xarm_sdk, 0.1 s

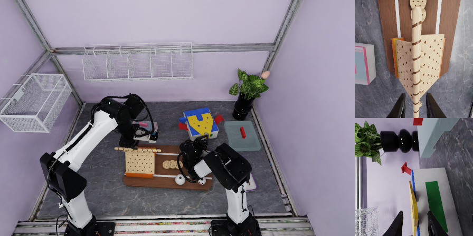R 400 -216 80, 82 -55 -14, -12 8 -99, 33. L 299 116 198, 4 -10 -99, -100 9 -5, 27. Camera -118 -63 881, 64 -1 -77, -2 -100 -1
right.set_servo_cartesian([399.9, -215.6, 80.4, -98.2, 0.4, -123.6])
right.set_gripper_position(307)
left.set_servo_cartesian([299.0, 115.5, 197.8, -177.2, -5.8, -95.2])
left.set_gripper_position(250)

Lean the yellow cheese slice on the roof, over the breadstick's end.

right.set_gripper_position(317)
left.set_servo_cartesian([263.0, 119.0, 221.2, -167.8, -3.9, -95.5])
left.set_gripper_position(73)
